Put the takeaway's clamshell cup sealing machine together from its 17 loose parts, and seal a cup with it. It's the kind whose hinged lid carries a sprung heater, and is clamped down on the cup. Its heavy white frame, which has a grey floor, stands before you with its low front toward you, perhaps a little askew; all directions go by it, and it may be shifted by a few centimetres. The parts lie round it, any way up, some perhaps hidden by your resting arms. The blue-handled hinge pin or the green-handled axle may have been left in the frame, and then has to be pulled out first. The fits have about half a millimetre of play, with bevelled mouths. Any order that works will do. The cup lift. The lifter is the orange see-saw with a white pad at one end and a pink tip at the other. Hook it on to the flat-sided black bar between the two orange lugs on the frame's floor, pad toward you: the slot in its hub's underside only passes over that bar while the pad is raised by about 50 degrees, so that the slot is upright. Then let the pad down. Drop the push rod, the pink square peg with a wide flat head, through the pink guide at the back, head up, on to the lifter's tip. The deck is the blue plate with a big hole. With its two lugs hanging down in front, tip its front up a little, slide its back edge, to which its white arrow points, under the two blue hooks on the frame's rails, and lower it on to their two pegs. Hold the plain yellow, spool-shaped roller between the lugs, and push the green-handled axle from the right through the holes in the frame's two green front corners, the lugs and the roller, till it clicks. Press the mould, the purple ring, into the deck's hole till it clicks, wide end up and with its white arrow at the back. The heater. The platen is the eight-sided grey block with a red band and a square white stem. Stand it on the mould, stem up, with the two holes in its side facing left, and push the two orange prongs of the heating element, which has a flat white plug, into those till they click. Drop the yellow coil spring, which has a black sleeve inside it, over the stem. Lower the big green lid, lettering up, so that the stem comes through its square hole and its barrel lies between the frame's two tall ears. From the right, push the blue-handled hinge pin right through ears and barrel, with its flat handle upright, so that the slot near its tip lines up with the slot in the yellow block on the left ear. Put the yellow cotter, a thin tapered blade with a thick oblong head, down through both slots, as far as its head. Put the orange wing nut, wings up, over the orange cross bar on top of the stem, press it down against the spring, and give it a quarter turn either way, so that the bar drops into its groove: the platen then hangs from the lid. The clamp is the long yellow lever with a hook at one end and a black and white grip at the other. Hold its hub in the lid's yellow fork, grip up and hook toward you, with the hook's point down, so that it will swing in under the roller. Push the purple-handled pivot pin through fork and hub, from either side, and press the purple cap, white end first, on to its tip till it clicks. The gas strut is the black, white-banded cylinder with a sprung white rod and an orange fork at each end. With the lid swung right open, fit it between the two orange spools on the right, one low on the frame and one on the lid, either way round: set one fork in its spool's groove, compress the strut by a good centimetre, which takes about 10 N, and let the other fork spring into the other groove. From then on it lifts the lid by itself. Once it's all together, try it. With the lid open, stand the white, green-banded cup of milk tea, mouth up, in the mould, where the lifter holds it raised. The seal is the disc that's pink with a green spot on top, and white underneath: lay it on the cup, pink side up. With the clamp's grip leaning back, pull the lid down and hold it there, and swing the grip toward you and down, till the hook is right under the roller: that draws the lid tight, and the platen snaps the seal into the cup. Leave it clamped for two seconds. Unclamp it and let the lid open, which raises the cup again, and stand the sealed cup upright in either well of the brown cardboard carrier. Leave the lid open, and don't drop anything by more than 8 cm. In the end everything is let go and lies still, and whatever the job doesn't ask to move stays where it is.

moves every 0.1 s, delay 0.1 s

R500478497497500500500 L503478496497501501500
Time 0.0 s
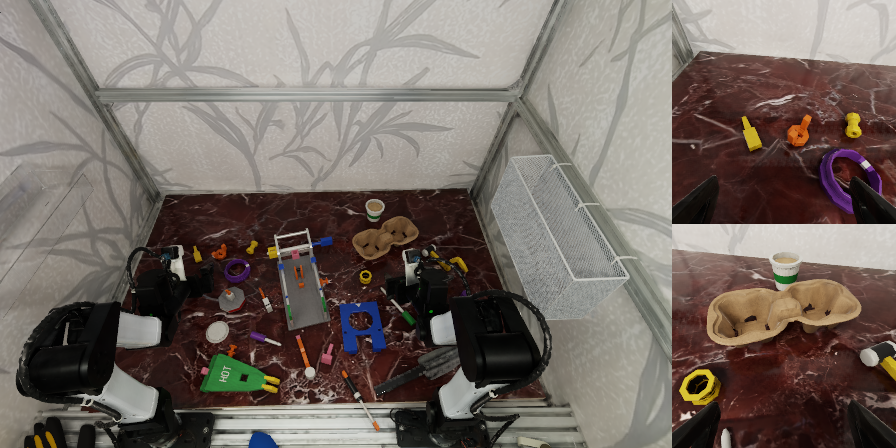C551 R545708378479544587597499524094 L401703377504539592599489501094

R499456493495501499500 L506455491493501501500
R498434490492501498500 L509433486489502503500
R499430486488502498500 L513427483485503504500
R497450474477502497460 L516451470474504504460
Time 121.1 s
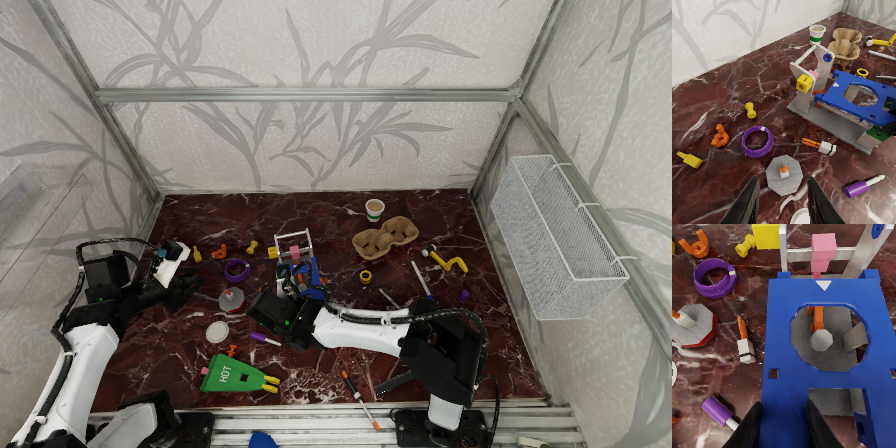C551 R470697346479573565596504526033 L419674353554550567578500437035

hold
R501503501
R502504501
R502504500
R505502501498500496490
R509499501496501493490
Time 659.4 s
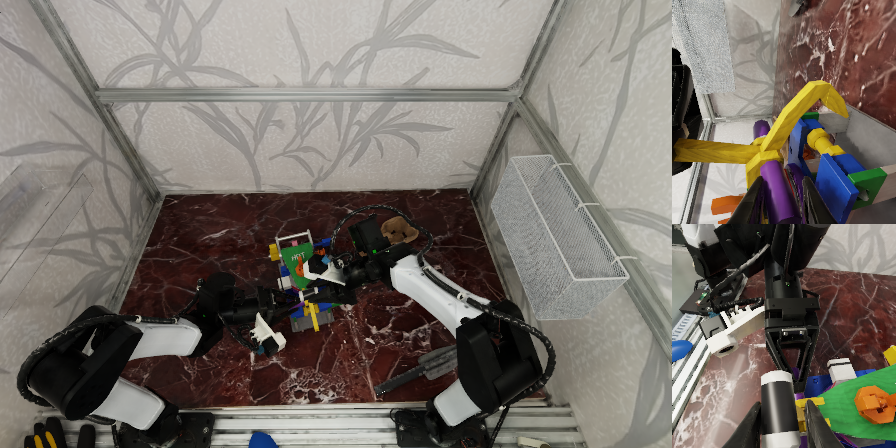C551 R483676342414550487485500599033 L476693344592527528476596486028

R499496531482519492500 L500505498
R499498532483519490500 L500505497
R499500532483518489500 L500505497
R500501530484518489500 L500505497
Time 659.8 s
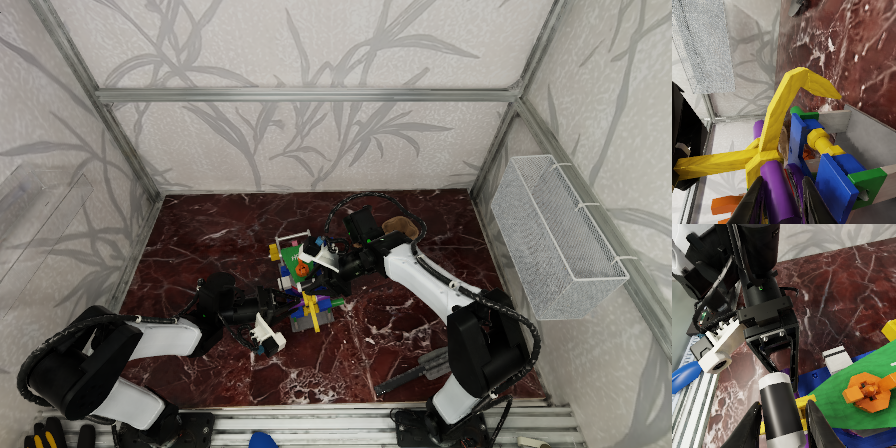C551 R482675347417554487499523597034 L476693344592527528476596486028

R500503529485517488516 L500505498
R501504527485517488516 L500505497
R502502524491513491509 L500505498
R503500519497509494500 L500505497
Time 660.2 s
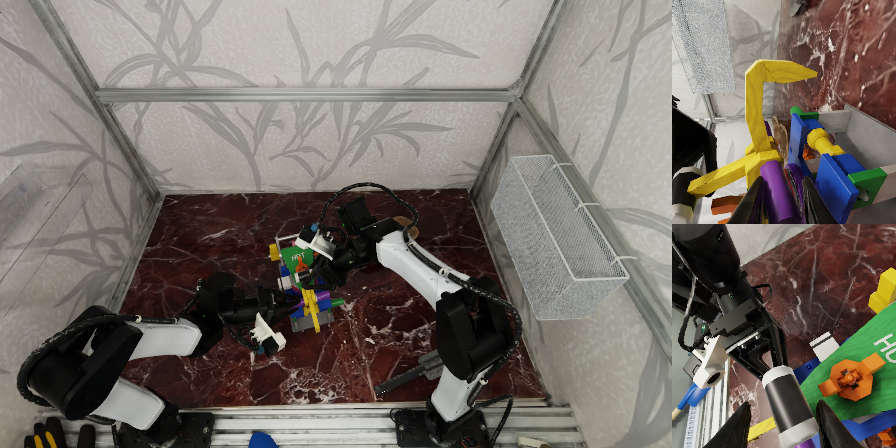C551 R481676351421560487514539591049 L476693344592527528476596486028

R511492516501506496500 L500505497
R517484518504504498500 L500505498
R522477520505503499500 L500505497
R526474520507503500500 L500505497
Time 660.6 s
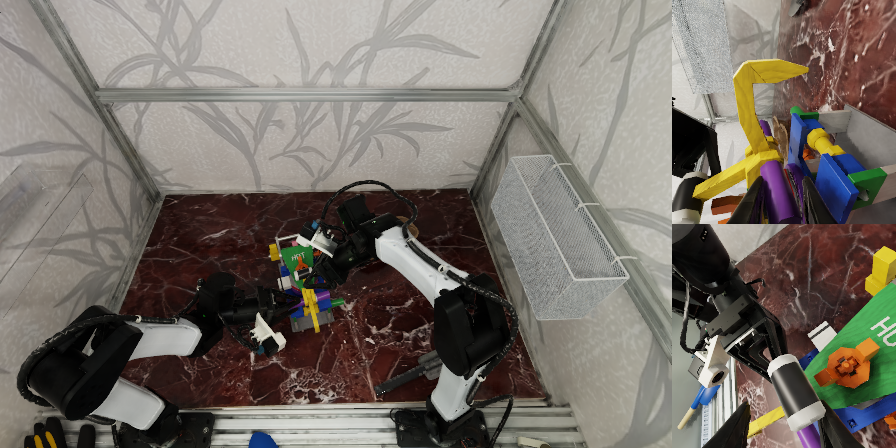C551 R484676352424563486521545587050 L476693344592527528476596486028

R530477520505502499500 L500505497
R531482519503502499500 L500505497
R524485516503501499500 L500505497
R521492516501500499500 L500505497
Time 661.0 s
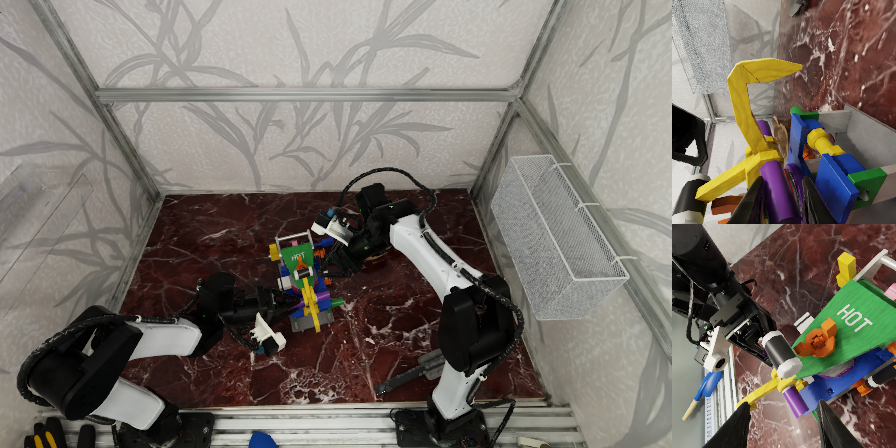C551 R492670356424565489525544586050 L476693344592527528476596486028

R518497515500500499500 L500505498
R518497516500500499500 L500505497
R518496516 L500505497
R513494514 L500505497
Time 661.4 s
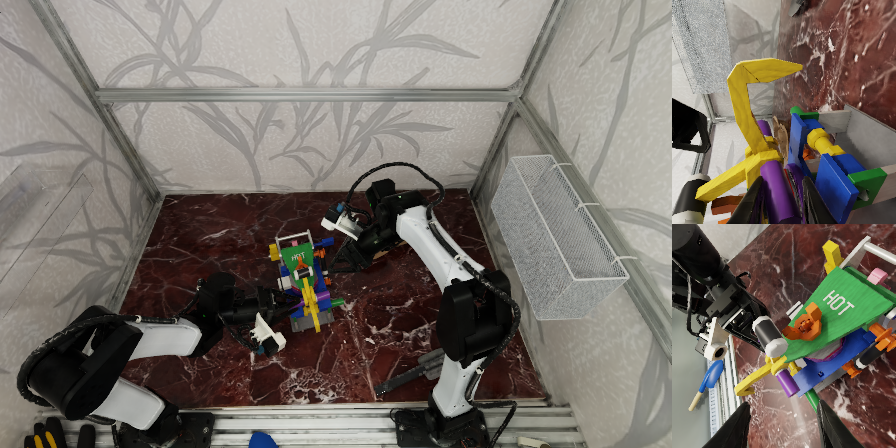C551 R498670358426566486527547584050 L476693344592527528476596486028

R508494512503500501500 L500502498497500500500
R504495511504500501500 L501499498496500498500
R503495512504500502500 L501496499496501497500
R502496513505500502500 L501494499496501497500
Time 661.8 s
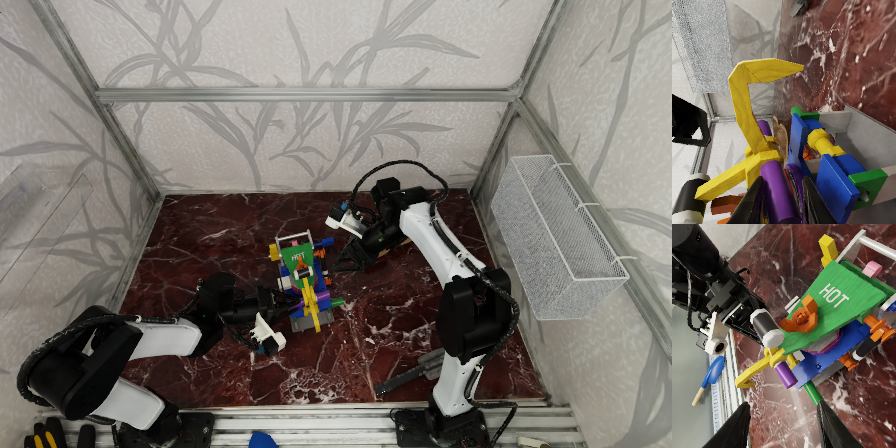C551 R500670358427567485527548583050 L476692344592526528477596485028

R502496513505501502500 L501492499496501496500
R502496512504501502500 L501491499497501496500
R501497508504500501500 L501492499498501497500
R499498506503500501500 L501492499500502497500
